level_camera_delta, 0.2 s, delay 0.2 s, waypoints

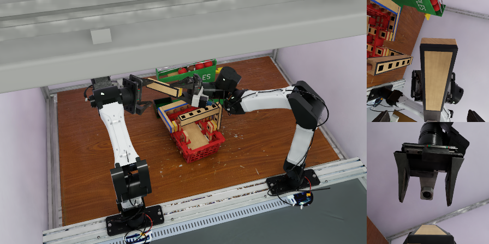R -24 806 876, -96 -20 -21, 12 -93 34, 31. L -101 794 852, 70 37 61, 12 -91 40, 71. Camera 1164, 1 74 67, 100 -1 0

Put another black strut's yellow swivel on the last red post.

R500499500500500500469 L510499509507499499501
